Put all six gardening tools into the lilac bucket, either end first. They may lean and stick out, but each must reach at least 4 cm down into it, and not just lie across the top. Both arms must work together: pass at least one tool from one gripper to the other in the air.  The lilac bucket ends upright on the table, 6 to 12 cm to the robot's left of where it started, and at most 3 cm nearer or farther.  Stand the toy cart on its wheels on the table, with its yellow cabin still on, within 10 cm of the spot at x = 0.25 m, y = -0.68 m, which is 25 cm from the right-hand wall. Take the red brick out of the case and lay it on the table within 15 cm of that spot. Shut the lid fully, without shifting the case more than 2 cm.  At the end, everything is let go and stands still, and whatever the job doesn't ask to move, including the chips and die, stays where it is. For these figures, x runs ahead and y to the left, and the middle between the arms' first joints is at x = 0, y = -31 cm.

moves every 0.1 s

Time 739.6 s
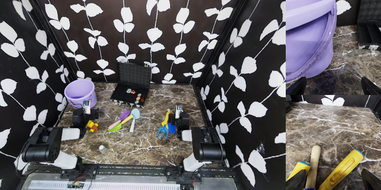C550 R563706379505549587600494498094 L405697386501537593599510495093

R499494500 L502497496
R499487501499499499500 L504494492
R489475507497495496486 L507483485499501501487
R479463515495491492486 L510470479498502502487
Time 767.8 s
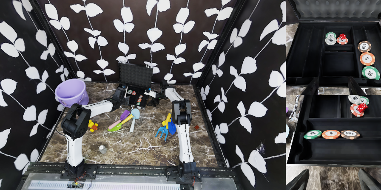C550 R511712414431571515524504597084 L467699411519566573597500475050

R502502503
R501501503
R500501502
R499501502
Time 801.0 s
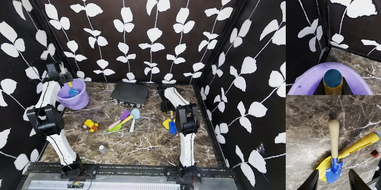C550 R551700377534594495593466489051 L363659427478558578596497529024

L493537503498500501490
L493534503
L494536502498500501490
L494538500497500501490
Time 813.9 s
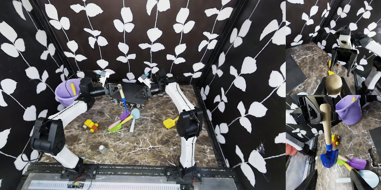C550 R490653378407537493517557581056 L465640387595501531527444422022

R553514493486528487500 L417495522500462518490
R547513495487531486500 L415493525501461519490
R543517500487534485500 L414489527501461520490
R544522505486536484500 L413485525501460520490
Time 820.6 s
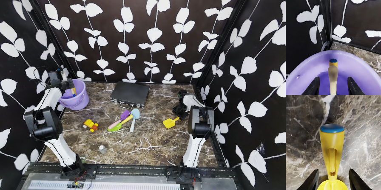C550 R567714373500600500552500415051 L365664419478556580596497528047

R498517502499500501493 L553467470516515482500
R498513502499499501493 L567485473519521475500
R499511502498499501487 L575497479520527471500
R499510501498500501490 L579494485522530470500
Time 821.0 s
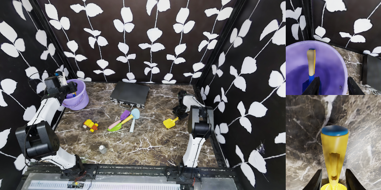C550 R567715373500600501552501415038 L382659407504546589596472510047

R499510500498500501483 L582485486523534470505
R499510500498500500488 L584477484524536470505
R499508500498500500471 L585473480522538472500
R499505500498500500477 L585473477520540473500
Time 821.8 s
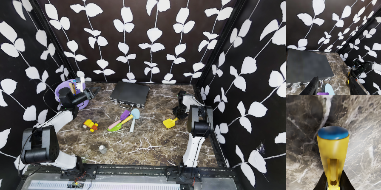C550 R567716373499600498553499415019 L434649392578499562547436439052

R495452501502497502490 L580494465503546490505
R490442500504495503490 L575495464502545493505
R474437497509486508490 L555495472502535496500
R461435496514479512490 L538494480503526498500
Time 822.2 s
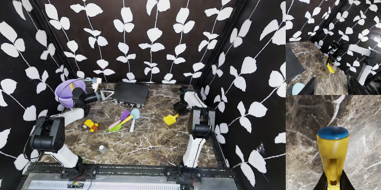C550 R564703375496600502557504418019 L457647381597491524512434426056

R447443495518472516490 L518497488502515500500
R440453496520468519490 L507501496501508500500
R437462496521467520490 L502506500500504500500
R437466498522466521490 L501508502
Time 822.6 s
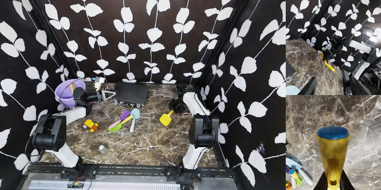C550 R548692373477596514576527440019 L460644378598490514505436423056

R436464502524465522490 L501509504
R435460503526465522490 L501510505
R435457503527465523490 L501508505
R434456502527464524490 L501504503
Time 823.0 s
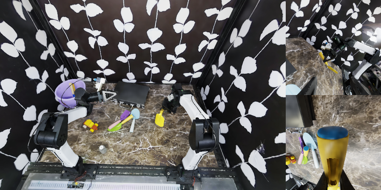C550 R533686373456588519582548469019 L460647379599490514504434425056

R434455501527464524490
R433455500528464525490
R433453499528464525490
R433453499528464526490
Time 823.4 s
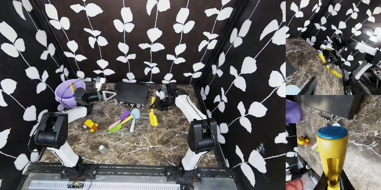C550 R512678373431570516572568513019 L461646379599490513504435424056

R434453500528464526490
R434453501527464526490
R435452500527464527490
R436451497527464527490
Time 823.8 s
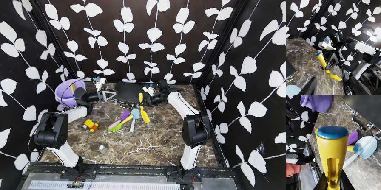C550 R493670375415552503547574548019 L461646379599490513504435424056

R441452494526465526490
R445454492525466525490
R459461490519473521490
R471468488514479517490
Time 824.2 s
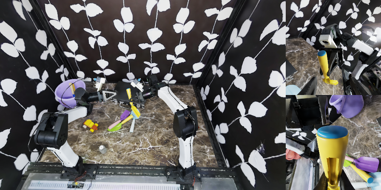C550 R477662377409539488518567572019 L461646379599490513504435424056

R485476487507487512490
R492480490504491509490
R495483491502494507490
R496484493502495506490
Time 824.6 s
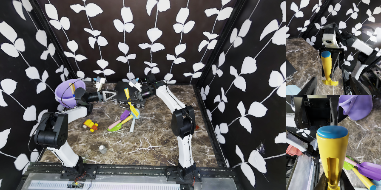C550 R475660375408534481509564576019 L461646379599490513504435424056

R496485493502496506490
R496485494502497506490
R496486495502497505490
R497488496502498504490
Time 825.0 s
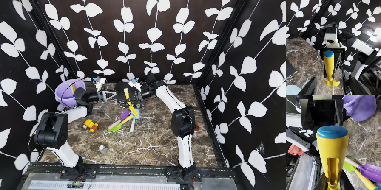C550 R474658374407531479505564576019 L461646379599490513504435424057

R498491498502499503490
R500494499
R500496500
R501497499
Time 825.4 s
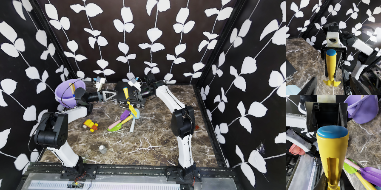C550 R473657374407529479502563577019 L461646379599490513504435424057

R501497499
R501498499
R501498498
R501498498
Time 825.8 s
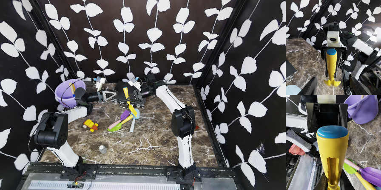C550 R473656374407529479502563578019 L461646379599490513504435424057

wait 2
R500503501
R500503501
R500503501
R500503501
R500503501
R500503501
R500503501
R500503501 L503500500
R500502501 L506499501
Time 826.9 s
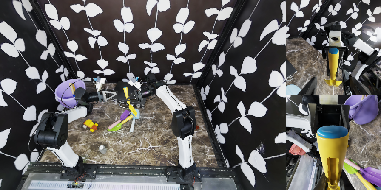C550 R473656373407529479502563578019 L461647379599490513504435424057

R500502501 L514499503501500501500
R500502501 L522497505503500502500
R500502501 L528497506503499502500
R500502501 L530498508502498501500
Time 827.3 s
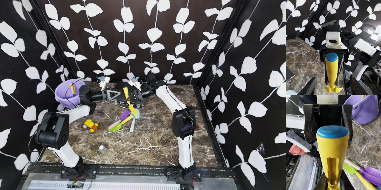C550 R473656373407529479502563578019 L467646380599491511503437422057

R500502500 L527500508
R500502501 L524501509
R500502501 L516501508
L511500506
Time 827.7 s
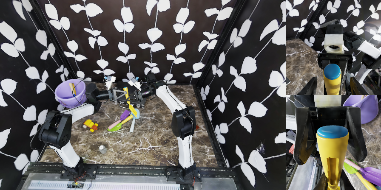C550 R473656373407529479503563578019 L476646381599492512504437422057

L505499504
L502499503
L501499502
hold
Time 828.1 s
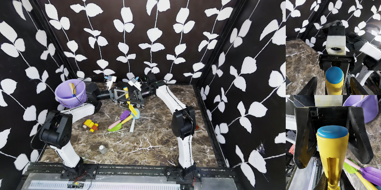C550 R473656373407529479503563578019 L477646382599492514505437423057

hold
L500499500501500500485
L500499500501500500485
L500499500501500500492
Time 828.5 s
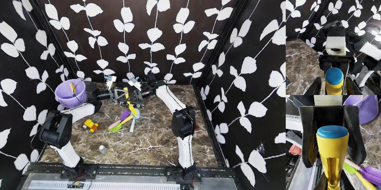C550 R473656374407530479503563578019 L477646382599492514506437422042

hold
hold
hold
L500500500500501500487
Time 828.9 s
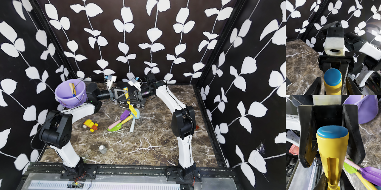C550 R473656374407530479503563577019 L477645382599492514506438422042

L500500500500501500487
L500500499500501500493
hold
hold
hold
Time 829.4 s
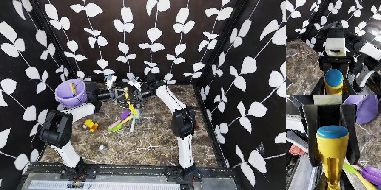C550 R473656374407530479503563577019 L477646382599492514506438422030

L500500498500500500470
L500500499500500500470
L500500499500500500476
L500500499500500500476
L500500499500500500476
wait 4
R500499500500500500538
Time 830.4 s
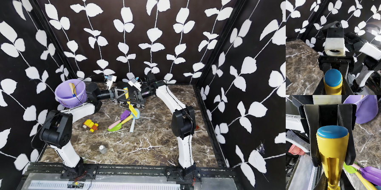C550 R473656374407530479503563577023 L477645382599492514505438422024

R500499500500500500538
R500499499500500500528
R500502499
R500502499
R500502499
R500502499
R500502499 L500500499
R506501500 L494499500499499501490
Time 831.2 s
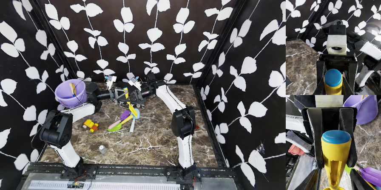C550 R473656374407530480503562578056 L477646382599492514506437422024

R511499501 L487499501498497501490
R520500503503498497500 L468495506497490502490
R527501506508496496500 L450491511496484502490
R518515502517490492500 L432482519497474504490
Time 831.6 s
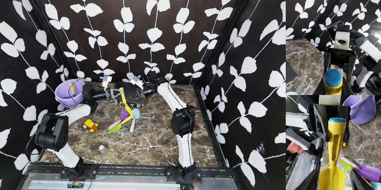C550 R478654376408532479502558581056 L467645384597495523514435426024

R506533493522485487500 L426478525497467506490
R491549486528481482500 L423476527497463509490
R481557482531478480500 L422478528496461511490
R477558483534475480500 L419478529496460514490
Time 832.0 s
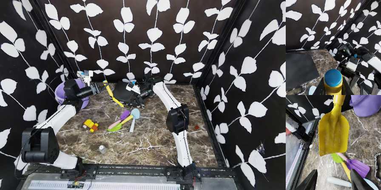C550 R474666372418550474492536593056 L443636392583501556544437436024

R477557489536475481500 L417478528497459516490
R480556494537474481500 L414480525496460519490
R481555497537474482500 L412482523494460522490
R481554499537472483495 L410485520492460524490
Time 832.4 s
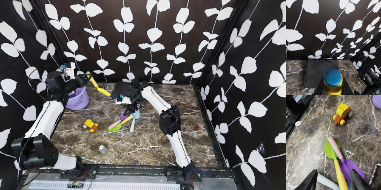C550 R465682367436572473469508595055 L417627401552514584576448461024

R480553500537471483495 L409488518490461526490
R481550502535471484500 L408498519486462527490
R482546503533472485500 L406506519482462527490
R488535506526478488500 L407512517478464527490
